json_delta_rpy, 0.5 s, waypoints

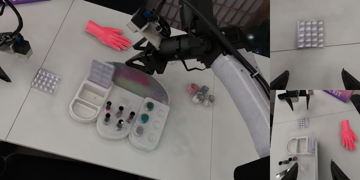R 400 -22 211, 8 72 -69, 99 -13 -3, 55. L 344 300 46, -8 -54 -84, -100 6 5, 91. Camera 8 -13 711, 50 -6 -86, 24 -95 21

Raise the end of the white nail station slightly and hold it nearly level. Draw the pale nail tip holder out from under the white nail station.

{"right": {"position": {"x": 1.2, "y": -6.7, "z": 6.3}, "rotation": {"roll": -0.4, "pitch": -1.3, "yaw": 0.2}}, "left": {"position": {"x": 13.1, "y": -7.4, "z": 19.0}, "rotation": {"roll": -2.5, "pitch": -2.9, "yaw": 0.6}, "grip": 1.00}}
